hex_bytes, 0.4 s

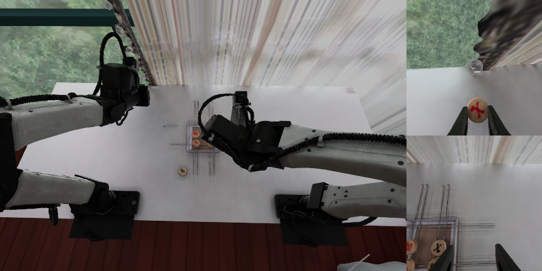R 87 507 260, 1 69 72, 100 -1 -2, 48. L -227 541 417, 5 66 75, 100 -1 -6, 23. Camera 614, -1 91 41, 100 1 0

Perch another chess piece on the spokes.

84194A7ED7F37F97FD7C272BA0370E7F48037FFD22
